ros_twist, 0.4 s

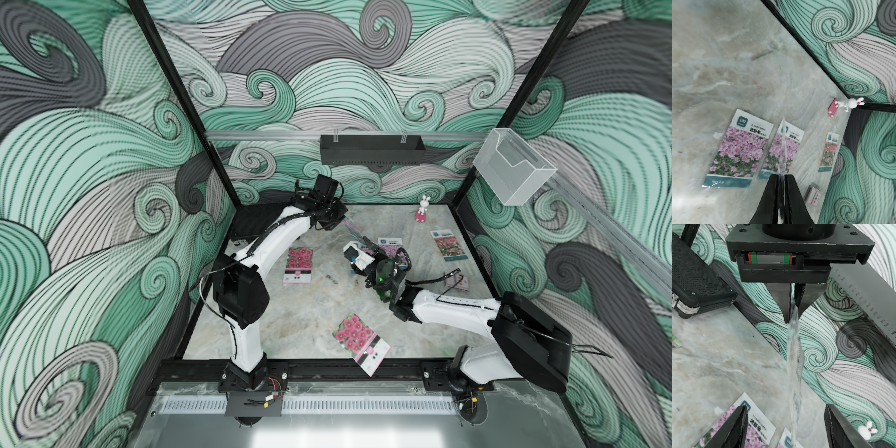R 343 -22 213, 93 35 -11, 33 -67 67, 51. L 454 40 233, 53 -42 -74, 35 -68 64, 4. Camera -54 60 795, 64 0 -77, 0 -100 0

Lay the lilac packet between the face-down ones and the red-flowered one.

right_twist: {linear: {x: 0.017, y: 0.007, z: 0.001}, angular: {x: 0.00, y: 0.00, z: 0.00}}
right_gripper: {position: 0.050}
left_twist: {linear: {x: -0.002, y: 0.001, z: -0.002}, angular: {x: 0.00, y: 0.01, z: 0.00}}
left_gripper: {position: 0.000}
